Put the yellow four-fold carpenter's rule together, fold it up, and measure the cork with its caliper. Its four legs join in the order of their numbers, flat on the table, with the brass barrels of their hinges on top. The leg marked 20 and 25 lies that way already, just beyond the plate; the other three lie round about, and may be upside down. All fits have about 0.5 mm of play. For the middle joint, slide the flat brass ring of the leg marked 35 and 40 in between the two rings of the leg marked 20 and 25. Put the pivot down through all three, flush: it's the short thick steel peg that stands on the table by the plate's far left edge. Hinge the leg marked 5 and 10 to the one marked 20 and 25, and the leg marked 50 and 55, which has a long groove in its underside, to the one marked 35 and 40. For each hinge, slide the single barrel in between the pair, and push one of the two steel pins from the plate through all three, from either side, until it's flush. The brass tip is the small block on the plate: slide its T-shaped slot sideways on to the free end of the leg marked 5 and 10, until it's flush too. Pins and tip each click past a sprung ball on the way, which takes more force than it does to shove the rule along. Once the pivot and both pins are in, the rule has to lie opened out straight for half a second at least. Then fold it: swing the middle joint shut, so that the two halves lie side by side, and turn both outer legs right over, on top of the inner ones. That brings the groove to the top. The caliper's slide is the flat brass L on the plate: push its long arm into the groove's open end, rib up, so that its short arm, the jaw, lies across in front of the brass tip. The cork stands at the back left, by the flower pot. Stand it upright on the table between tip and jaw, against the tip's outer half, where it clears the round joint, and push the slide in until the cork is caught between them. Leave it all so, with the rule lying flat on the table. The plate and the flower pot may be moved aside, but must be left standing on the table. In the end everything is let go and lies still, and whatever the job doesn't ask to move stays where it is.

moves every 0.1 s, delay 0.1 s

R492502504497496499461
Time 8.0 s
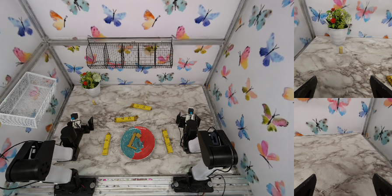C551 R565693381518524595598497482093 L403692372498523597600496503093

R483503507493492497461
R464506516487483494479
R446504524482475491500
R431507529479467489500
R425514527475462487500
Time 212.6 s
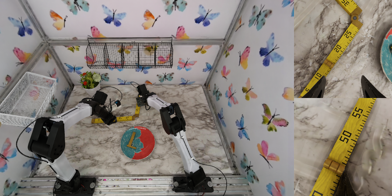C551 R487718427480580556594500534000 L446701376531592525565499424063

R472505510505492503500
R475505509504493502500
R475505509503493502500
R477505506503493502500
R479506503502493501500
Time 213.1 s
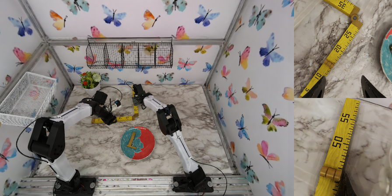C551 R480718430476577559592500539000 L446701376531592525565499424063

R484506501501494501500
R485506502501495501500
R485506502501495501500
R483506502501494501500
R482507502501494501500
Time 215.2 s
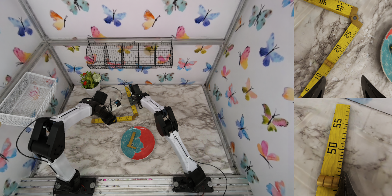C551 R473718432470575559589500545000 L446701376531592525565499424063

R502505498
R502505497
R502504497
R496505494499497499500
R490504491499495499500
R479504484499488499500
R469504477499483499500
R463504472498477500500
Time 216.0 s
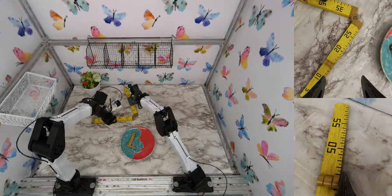C551 R470718430466575558586500551000 L446701376531592525565499424063

R462504469498474500500
R466504468498472500500
R471504468498472500500
R475505468498471500500
R478504467499471500500
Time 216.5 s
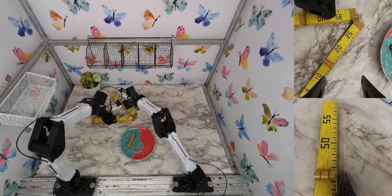C551 R457718421450574545567500575000 L446701376531592525565499424063

R481504466499470500500
R484504465499470500500
R487504462498470500500
R490504461497470500500
R495504461497470501500
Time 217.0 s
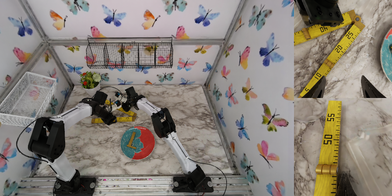C551 R451718413436572527538499592000 L446701376531592525565499424063

R500504462497471501500
R503504470496478501500
R510504475496482500500
R515503480496485500500
R518503483496486500500
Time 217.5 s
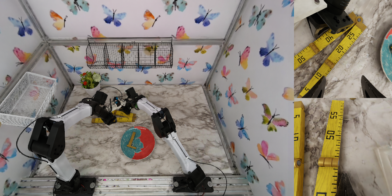C551 R449718404429569509512499599000 L446701376531592525565499424063

R518503484496488500500
R516502486496491499500
R517502488496492499500
R518503488496492498500
R519502488496492498500
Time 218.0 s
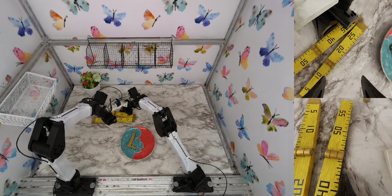C551 R452718401426567500499498600000 L446701376531592525565499424063

R517502489495494498500
R516502492495497497500
R514502494495499497500
R513502496496500497500
R512502497496501497500
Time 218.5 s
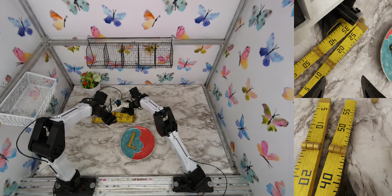C551 R453718399425566495493499600000 L446701376531592525565499424063

R512502498496501497500
R510502497496501497500
R509502497497501497500
R507502498498501496500
R506502498499501496500
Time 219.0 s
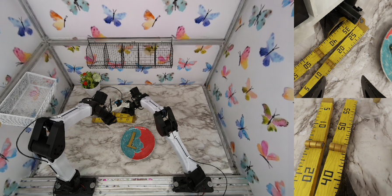C551 R454718398425566493491501600000 L446701376531592525565499424063

R505502499499502496500
R504502500499502497500
R504502500
R503501500
R502501501
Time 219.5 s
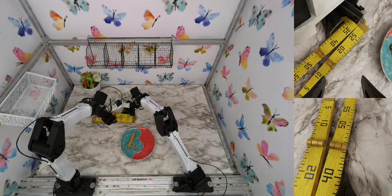C551 R455718398427567492492503600000 L446701376531592525565499424063

hold
R500501502
R500501502
R500501502
R500501502
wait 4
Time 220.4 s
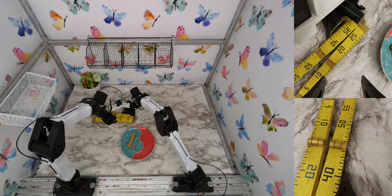C551 R455718397427568492492503600000 L446701376531592525565499424063

R497501500501505500500 L500499493
R493501498501510500500 L500499486
R491501498501512499500 L499500479500501500500
R489501499501511500500 L500495479
R486500499501509501500 L501489483504501499500
R485500498502507502500 L502488488505501498500
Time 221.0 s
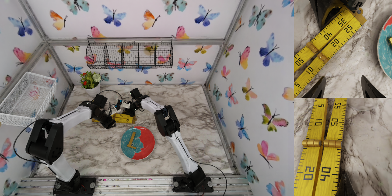C551 R456718398429570501506505600000 L446703369531593522564497424063

R485500497503504502500 L501490491504501499500
R485501496503501503500 L501492493504500499500
R486501496502499503500 L502492494504501499500
R487501495502498503500 L501493492504501499500
R487501494502498503500 L501492493504500499500
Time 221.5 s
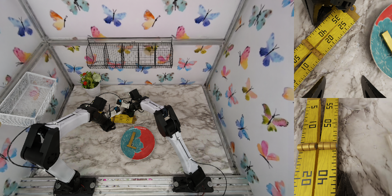C551 R456718398430571506513505599000 L446703365531593522563497423063

R487501495502497503500 L501492494504500499500
R487501494502497503500 L502491498504500499500
R489501494502497503500 L501492500504500499500
R491501495501497503500 L501492501504499499500
R494501495500497502500 L501492501504499499500
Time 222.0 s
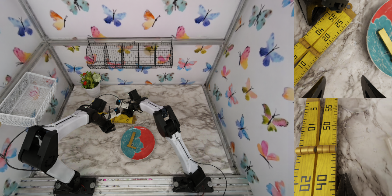C551 R453718398429570508512501599000 L446702363531593521563497422063

R496501495499498501500 L501492501504499499500
R497502494498498501500 L501493502504500499500
R497502494498498501500 L500494502503500499500
R497502495 L500496502
R497502495
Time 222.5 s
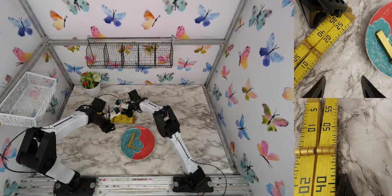C551 R453718398429570508512501599000 L446700363532592524563498422063

R497501495
R497501496
R498501497
R498501497
R499501498
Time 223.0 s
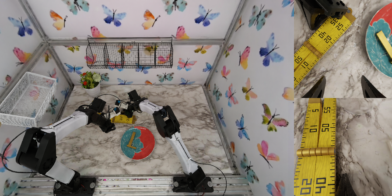C551 R453718398428569507512501599000 L446700363532591524563499422063

hold
hold
hold
hold
hold
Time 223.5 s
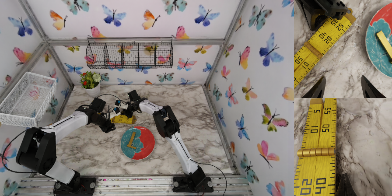C551 R452718397428569507511502599000 L446700363532591524563499422063

hold
R502500502 L492502505500504502524
R504500503 L484503510500509505524
R507498507501502500500 L467506521499520509513
R510497510 L453509530497529513500
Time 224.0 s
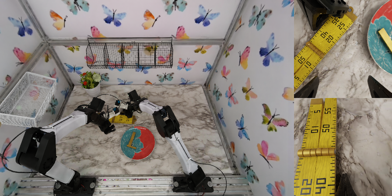C551 R452718397428569506511502599000 L442700366530592524558502419086

R513492514502503501500 L443514535495539514500
R516487518502504501500 L439517531492546514500
R518478521504505502500 L441518525490548511500
R519469524506506503500 L444518521489547508500
R521464526507506503500 L452518512489537505500
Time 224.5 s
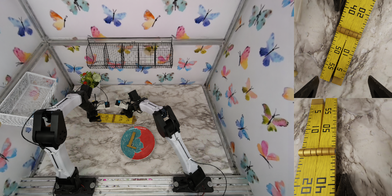C551 R453718397427568505510504599000 L417704387522597511518507402087

R523459529508507503500 L460519505490528503500
R529456528509507502500 L474517496490519501500
R535455526509506502500 L484514494491512500500
R542454522509504501500 L493511492492507499500
R545453519510502502500 L498509491493504499500
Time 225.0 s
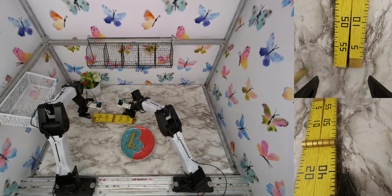C551 R460718396428569502512509599000 L405707391519598504496504400087

R546451516511501502500 L499509491493502499500
R545450513511499503500 L499509492493501499500
R543449511511498503500 L500509492494501499500
R540448510512497504500 L500509492494501499500
R537448508512496505500 L500509493494500499500
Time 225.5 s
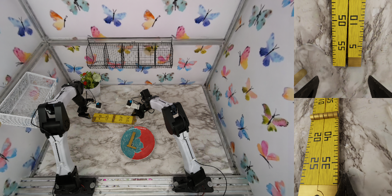C551 R476718392431572497510514599000 L405708390520598501494502400087

R534447508513496506500 L499505495496500499500
R525452506514497506538 L499502497
R517458503514498506538
R507464502515499506524 L501498500
R501466505517500506500 L502498500
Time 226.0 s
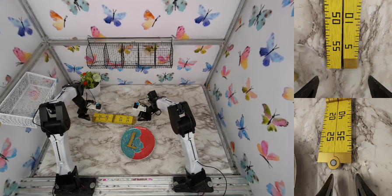C551 R485717385431571491506518598037 L404710389520598497494498400087

R497471506517501506500 L502498500
R495475506516502505500 L502498501
R495476509515503504500 L502498500
R498477512513504503500 L501498501
R501477517512504502500 L501498500
